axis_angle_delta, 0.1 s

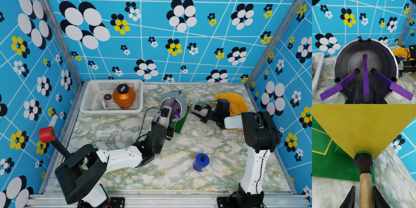R 491 -160 42, 57 71 -41, 80 -37 48, 28. L 336 13 211, 93 -35 -12, -35 -93 3, 25. Camera -126 86 876, 62 -2 -78, -1 -100 2

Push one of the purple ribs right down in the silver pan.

right position: 0.0 0.0 0.0; gripper: 2.8
left position: 0.0 0.0 0.0; gripper: 2.1
